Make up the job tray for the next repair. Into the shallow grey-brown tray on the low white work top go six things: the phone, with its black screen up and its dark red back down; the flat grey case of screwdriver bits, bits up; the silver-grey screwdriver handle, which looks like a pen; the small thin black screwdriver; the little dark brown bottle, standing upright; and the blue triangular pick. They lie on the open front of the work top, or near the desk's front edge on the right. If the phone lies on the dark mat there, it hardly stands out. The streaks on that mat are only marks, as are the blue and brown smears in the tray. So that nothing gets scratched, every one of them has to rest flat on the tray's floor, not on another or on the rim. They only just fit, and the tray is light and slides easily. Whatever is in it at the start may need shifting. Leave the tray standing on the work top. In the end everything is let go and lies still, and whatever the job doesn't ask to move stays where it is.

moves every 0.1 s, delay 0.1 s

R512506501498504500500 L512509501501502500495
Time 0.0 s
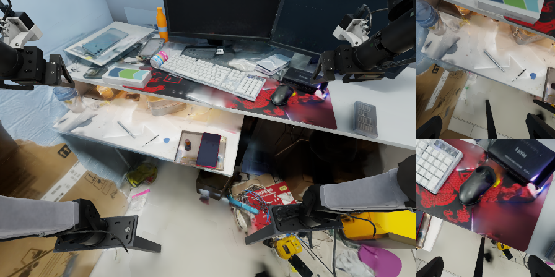C554 R586567351490586550599506510092 L408564340495588547600501510092

R525511502495507499500 L524518501502503500495
R535517503493510499500 L534524501504504500500
R528515502494507499500 L526510502507502501500
R527514501494507499500 L523505505510500501494
R529515500494507499500 L524508508511499501494
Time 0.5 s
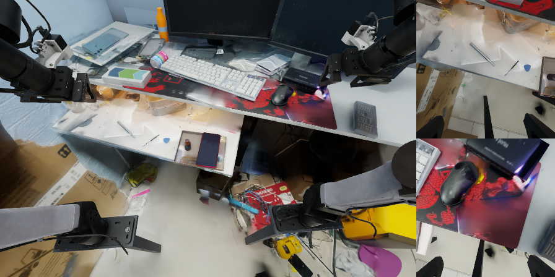C554 R595572352495589546600506499092 L419574339499589546600500501085

R536518501492510499500 L531517507510501500500
R529515501493507499500 L523510507509499500500
R529514501493507499500 L522507509510498500495
R532512501494508499500 L524508510511498500495
R538513501494510498500 L531514508510500499500
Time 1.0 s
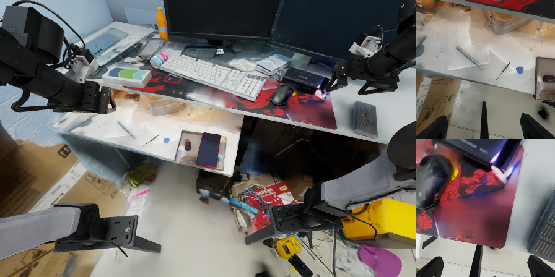C554 R607579353498593537599507486092 L432584340501587549600502495077

R531508501495508498500 L522508507509499499500
R530506502496507498495 L522507509510498498494
R533505503496508498495 L525508510511498498494
R539508502495510498500 L532514508511500498500
R531507501495508498500 L524507509510499498500
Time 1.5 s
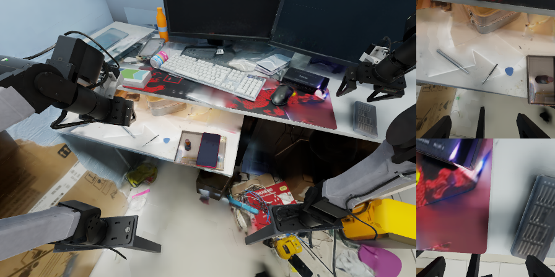C554 R620585354502596529596506474088 L444594340504585552599503488072

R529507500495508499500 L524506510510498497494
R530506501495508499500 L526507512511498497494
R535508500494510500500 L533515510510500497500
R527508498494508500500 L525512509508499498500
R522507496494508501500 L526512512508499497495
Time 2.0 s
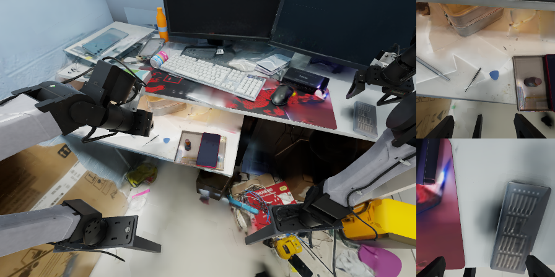C554 R632590356505597524593504465088 L455601340507582557599503483066

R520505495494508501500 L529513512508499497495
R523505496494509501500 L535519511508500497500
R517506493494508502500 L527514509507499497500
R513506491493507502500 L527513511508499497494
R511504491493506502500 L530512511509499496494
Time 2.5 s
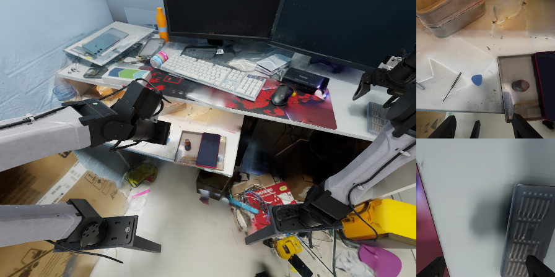C554 R639593358506598520591503458088 L466609341510580560598504479059

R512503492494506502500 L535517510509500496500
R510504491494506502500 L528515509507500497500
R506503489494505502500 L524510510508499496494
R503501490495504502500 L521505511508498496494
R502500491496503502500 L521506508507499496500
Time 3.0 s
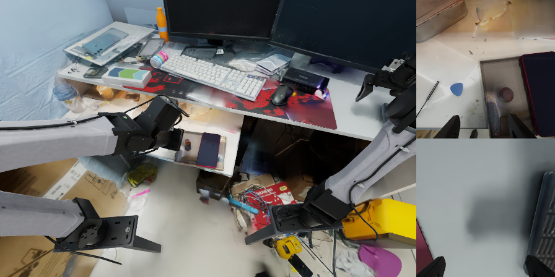C554 R643594358506598518589503455088 L477617342513576563597504475050

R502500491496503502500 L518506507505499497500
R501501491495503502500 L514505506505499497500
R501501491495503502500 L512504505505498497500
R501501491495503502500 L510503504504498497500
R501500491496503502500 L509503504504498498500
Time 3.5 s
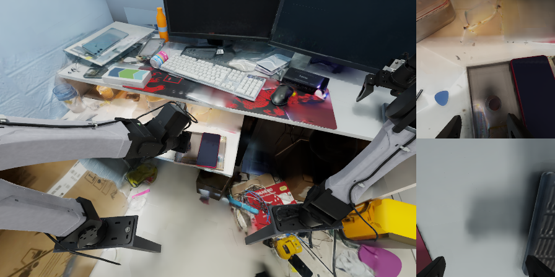C554 R644594358506598517589502454088 L482620343516574565596503473050

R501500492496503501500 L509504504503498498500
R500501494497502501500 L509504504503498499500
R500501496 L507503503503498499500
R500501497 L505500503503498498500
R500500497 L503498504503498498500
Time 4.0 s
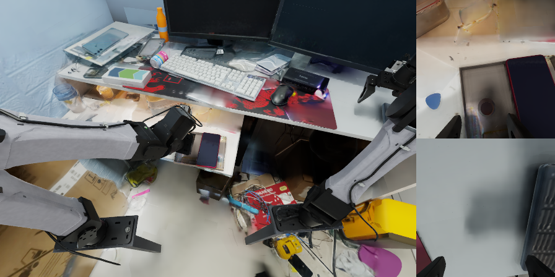C554 R644595356505599514588502452088 L485622343517574565596503472050

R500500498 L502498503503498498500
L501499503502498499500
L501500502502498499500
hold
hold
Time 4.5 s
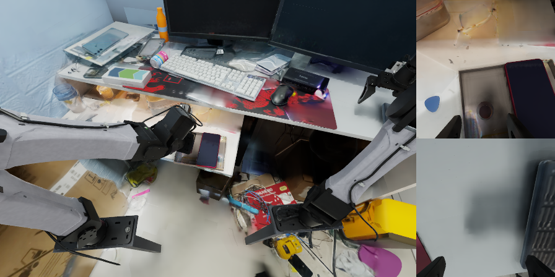C554 R644595356505599513588502452088 L485621344517572567596502473050

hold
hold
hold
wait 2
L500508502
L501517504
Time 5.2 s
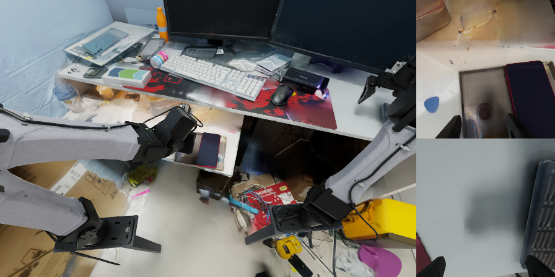C554 R644595356505599513588502452088 L485622344517572568597502474050

L501523505
L501521506
L503511508
L504503507
L504500506
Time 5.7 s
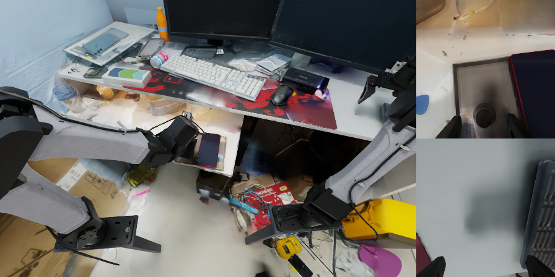C554 R644595356505599513588502452088 L486631344516573567596503474050

L501502504
L500505503
L499508502
L499508503
L499506503
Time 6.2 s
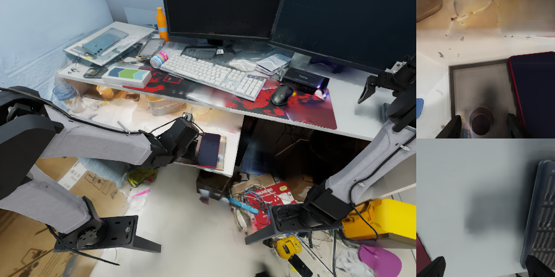C554 R644595356505599513588502452088 L486633345516572567596503474050

L500506503
L500506503
L499506503
L499504502
L500500503
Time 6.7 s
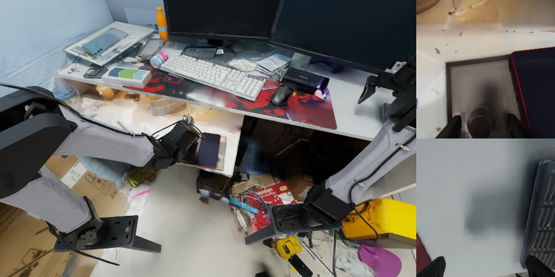C554 R644595356505599513588502452088 L486635345516572567596503474050

L500499503
L499500502
L499500502
L499500502
L499500502
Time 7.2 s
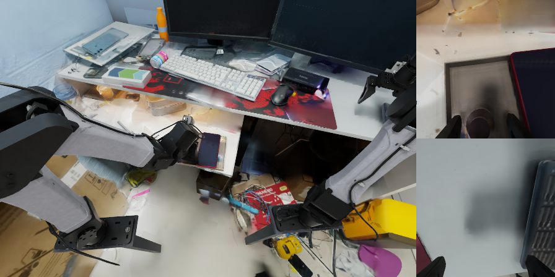C554 R644595356505599513588502452088 L486635345517572568597502474050

hold
hold
hold
hold
hold
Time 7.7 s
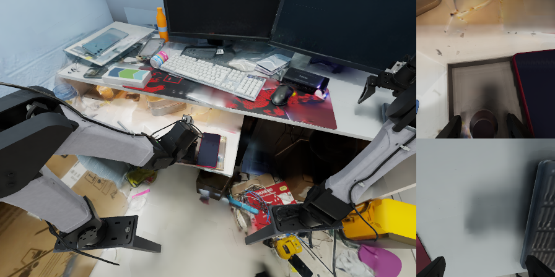C554 R644595356505599513588502452088 L486635345516572568597503474050

L501500500500500500460
L501500500500500500460
L501499500500499500470
L501499500500499500476
L501499500500499500476
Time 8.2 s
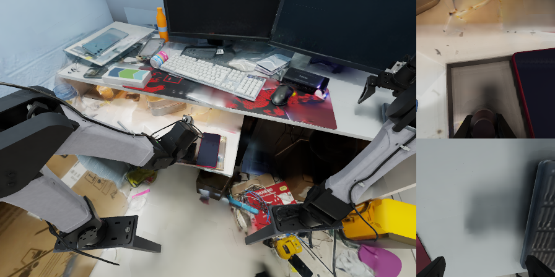C554 R644595356505599513588502452088 L486635345516572568596503474025

L501499500500499500476
L501492500
L501485500
L500479501
L500472501
L501466501
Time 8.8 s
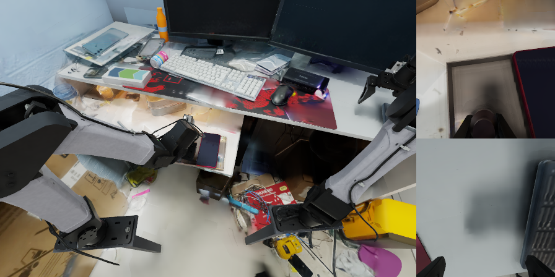C554 R644595356505599513588502452088 L485634345515574566596505474025

L502462501502500497490
L501464501
L500466500
L487474508
L475480516
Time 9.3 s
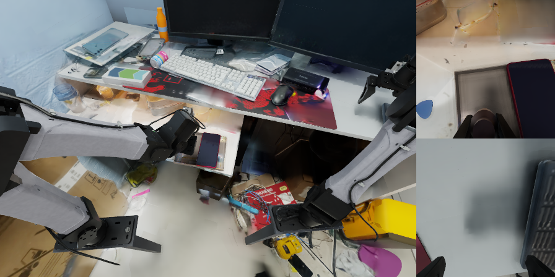C554 R644595356505599513588502452088 L486625346516573567596503474025

L469486520
L468490520
L469494517501504499490
L472495516501505499490
L473494518503505498490
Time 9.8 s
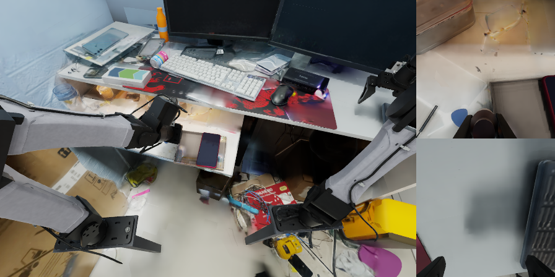C554 R644595356505599513588502452088 L470625356511575565598504479025

L474493520504506497490
L476494520504506497490
L475497520504506497490
L478501520503507498490
L479504519503507498490
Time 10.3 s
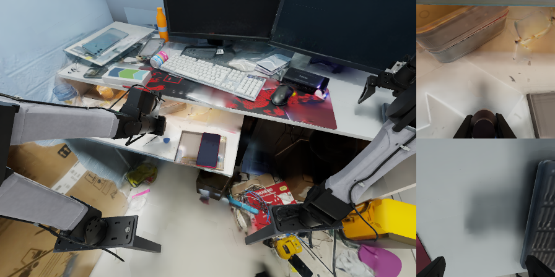C554 R644595356505599513588502452088 L456625364512574566598503480025

L489504513502506499490
L494499513504506498490
L496496514504506498490
L493496515504505498490
L493495515504504498490
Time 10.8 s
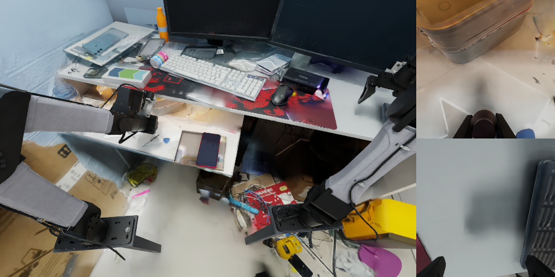C554 R644595356505599513588502452088 L449630367513576564597503478025

L497492515505504497490
L499490516506504497490
L499490515506504497490
L499490515506504498490
L499490515506503498490
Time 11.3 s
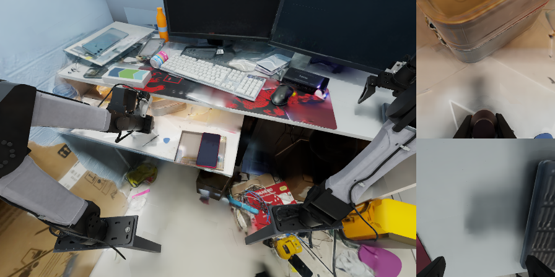C554 R644595356505599513588502452088 L445632369514576563597502477025

L501489514506503498490
L502489512505503498490
L504488511505503498490
L504488510505503498490
L504489509505503498490
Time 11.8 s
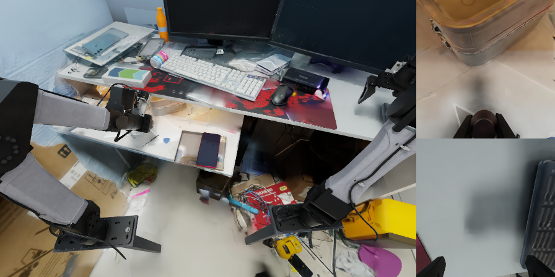C554 R644595356505599513588502452088 L444632370514576564597502476025

L504490509504503498490
L503490508504502498490
L503492506503501499490
L502496503
L501499501
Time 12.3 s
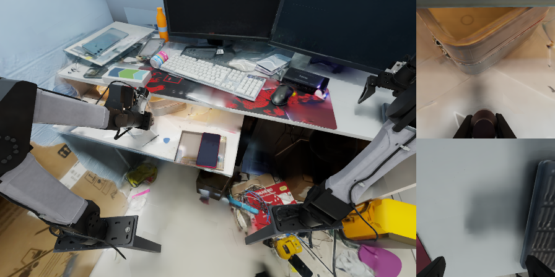C554 R644595356505599513588502452088 L445629372517573566597501474025

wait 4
L500503499
L500506498
L500509497
L500513496
L500516495
L500518493
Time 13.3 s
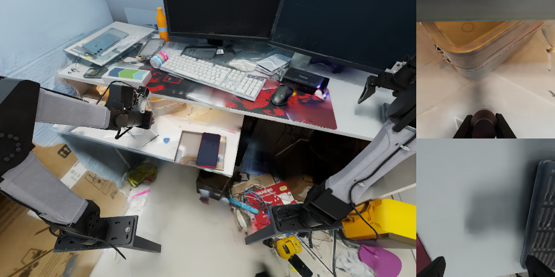C554 R644595356505599513588502452088 L445629374517571568597502474025

L499518492
L498519490
L498520490
L499520489
L499517489
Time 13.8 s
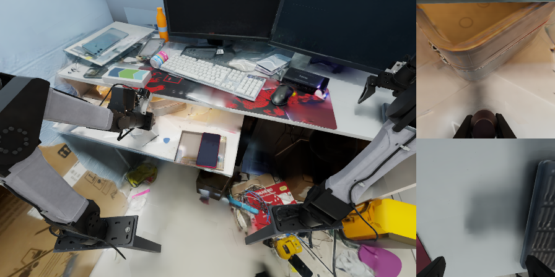C554 R644595356505599513588502452088 L446632375517571568597502474025

L499514489
L498513489
L498513488
L498514488497500500490
L498514487496500500490
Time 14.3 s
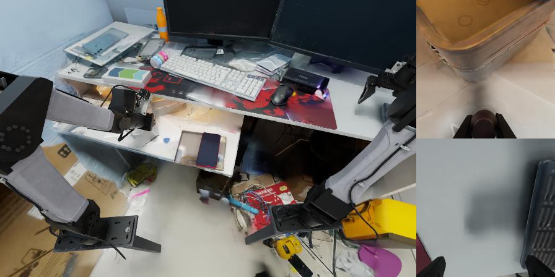C554 R644595356505599513588502452088 L446633374517571569597502474025

L498511490497500500490
L500506495
L500502498
hold
hold
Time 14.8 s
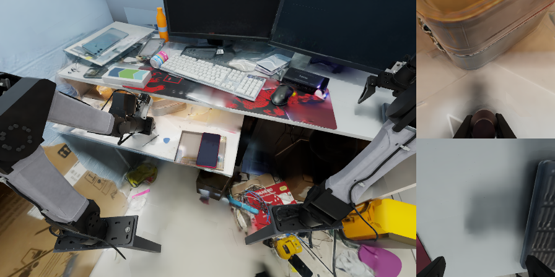C554 R644595356505599513588502452088 L445636372517572567597501474025

hold
L500500499500500500518
L500500500500500500518
L500500500500500500515
hold
L500494500
L500487500
L500481500
L500475500
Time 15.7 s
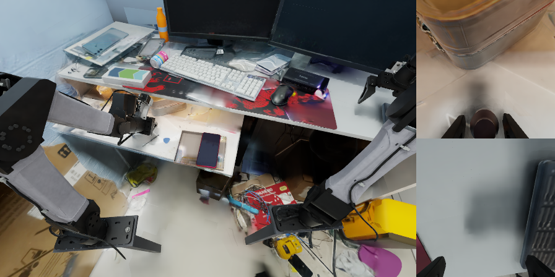C554 R644595356505599513588502452088 L445636371517573566597501474042

L498464496501500500505
L497457492502500500505
L496454487502500500506
L494457483
L495465486
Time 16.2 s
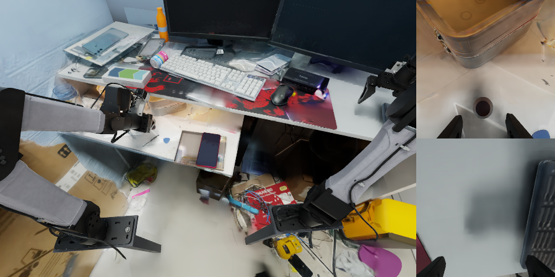C554 R644595356505599513588502452088 L445624368518571568597501474049

L495471490
L509483487494499502507
L523488484491498503507
L533491480488497504500
L525490484491495504500
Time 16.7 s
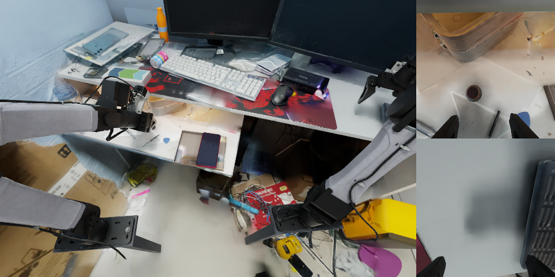C554 R644595356505599513588502452088 L452622362519577560595500470056

L519492485490492505508
L519497482488490506508
L527499479486491506500
L519502483488492506500
L515505481487491507507
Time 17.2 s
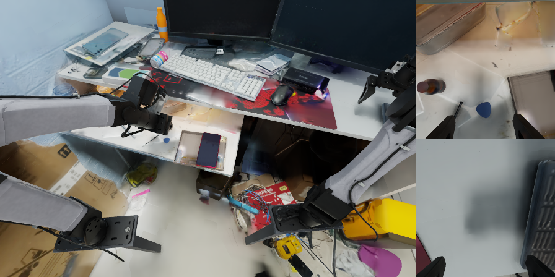C554 R644595356505599513588502452088 L466621356517585550595499470064

L517505479486490508507
L526503477485491508500
L519501481488492507500
L515502480487491507508
L516503478486491508508
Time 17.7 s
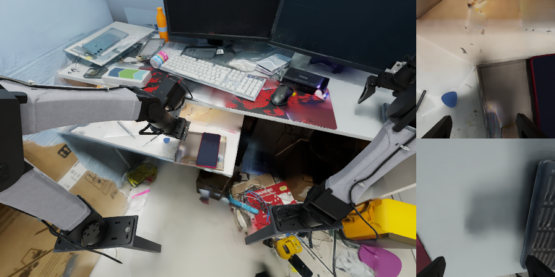C554 R644595356505599513588502452088 L477624350512592537597498474074

L525503476485492509500
L518501478488493508500
L515502477487492508507
L516502475486492509507
L523503473484493509500
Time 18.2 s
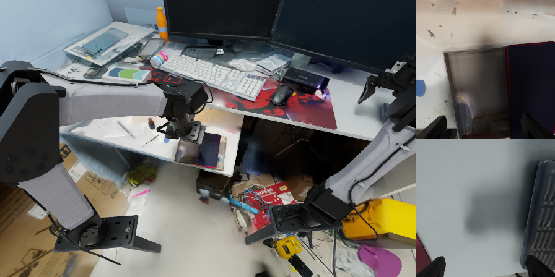C554 R644595356505599513588502452088 L490626345506597524598499478084

L519502474486495508500
L512501474486494507507
L507500476487494507507
L508500478488495507500
L507500479490496507500
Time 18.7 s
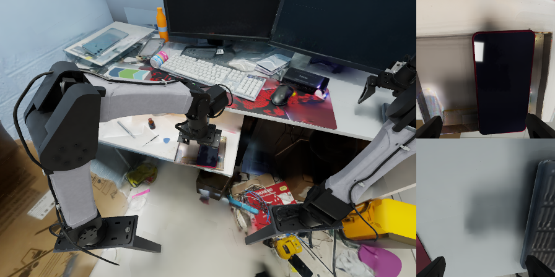C554 R644595356505599513588502452088 L501629340504599512598498481091

L503500480491496507500
L500498482492497507500
L499498484492497507500
L499498485493497507500
L499498485493497507500
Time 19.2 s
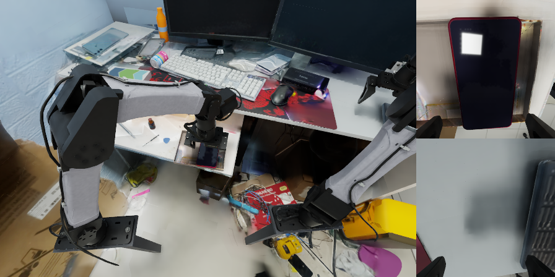C554 R644595356505599513588502452088 L505630337503600507598499483091

L499498484493498507500
L497498486494498506500
L494497487495498506500
L492497489495498506500
L492497490496498506500
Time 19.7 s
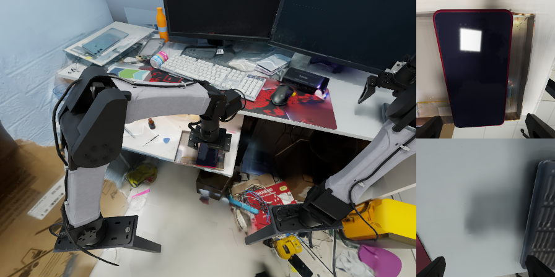C554 R644595356505599513588502452088 L507630336502600504599498483091

L492497490496498506500
L492497491496498506500
L492498491497499506500
L492499492497499505500
L492500494498500504500
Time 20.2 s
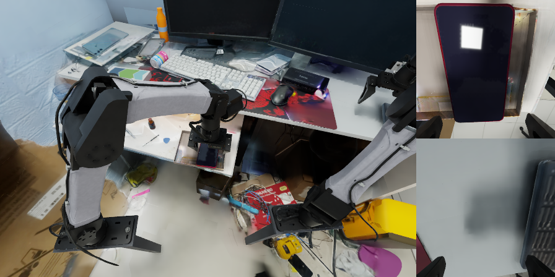C554 R644595356505599513588502452088 L506630334499600501599501484091

L494500497499500503500
L497500499
hold
hold
hold
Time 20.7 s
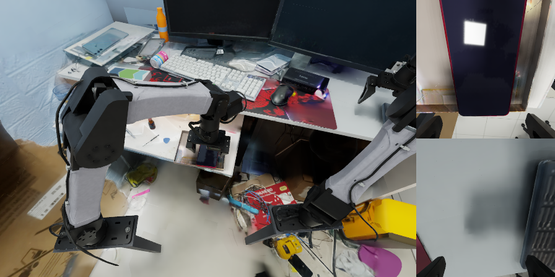C554 R644595356505599513588502452088 L505630333497600500599503484091

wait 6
L501500502
hold
hold
hold
hold
L500508499
L499514498500502499500
L499516497
L497518496
L498517497
L498517498
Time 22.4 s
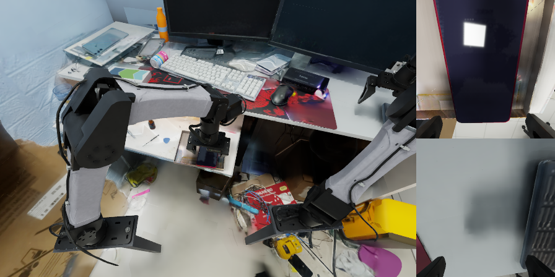C554 R644595356505599513588502452088 L505632333498600501599502484091

L497518497
L497516497
L497516497
L497515497
L497515497
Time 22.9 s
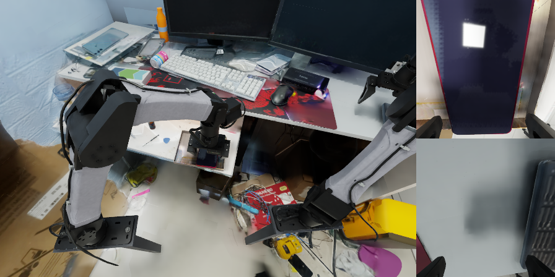C554 R644595356505599513588502452088 L506636333498600501599502484091

L496512496
L496510496
L496508496
L496507496
L496507496
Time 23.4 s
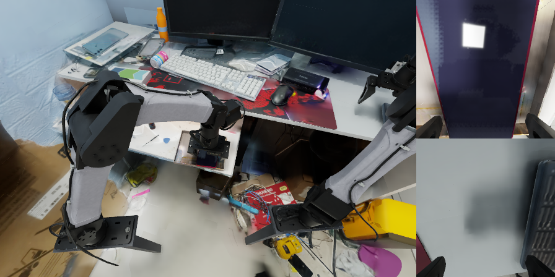C554 R644595356505599513588502452088 L506638333498600501599502484091

L496507496
L497506496
L498503498
L499502499
hold
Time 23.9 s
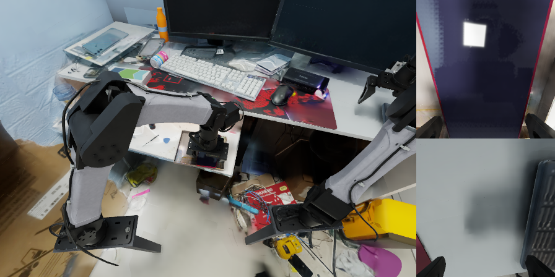C554 R644595356505599513588502452088 L505639332497600500599503484091

hold
hold
hold
L500499499499500500460
L500499499499500500460
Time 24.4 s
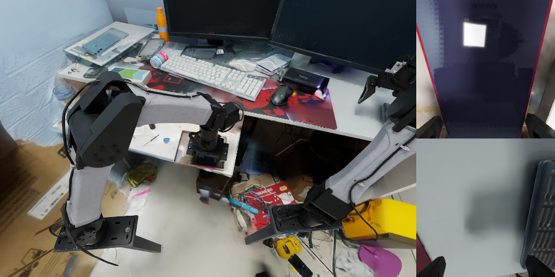C554 R644595356505599513588502452088 L505640332497600500598503483072

L500499499499500500460
L500499499499500500460
L500499499499500500460
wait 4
L500493500
L500486500
L500480500
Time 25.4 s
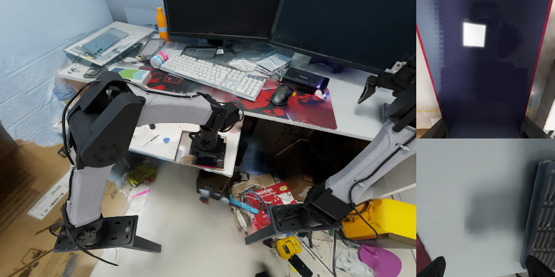C554 R644595356505599513588502452088 L504639332497600499598503482072

L501475501
L500478504501507499490
L498481506501516498490
L496484506500522498490
L496484507500526498490
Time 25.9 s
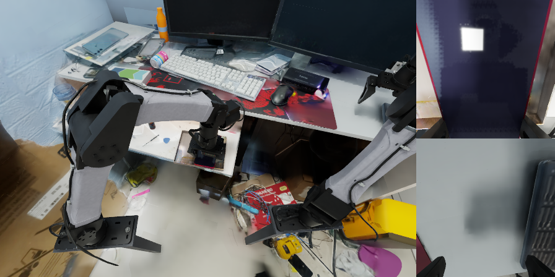C554 R644595356505599513588502452088 L503637331494600497595505470072

L496484509500527497490
L495484511500528497490
L495485511500528497490
L495485511500529498490
L495486510500529498490
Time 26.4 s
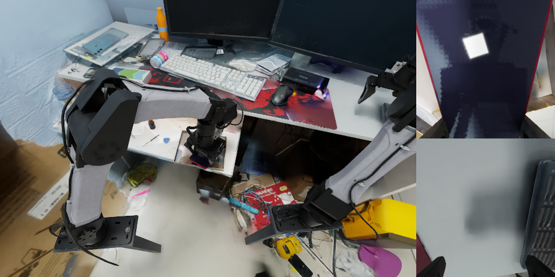C554 R644595356505599513588502452088 L501636331492600495580503440072

L494487510500529498490
L493488510501528499490
L492488510501528500490
L492488511501529500490
L492488511501529500490
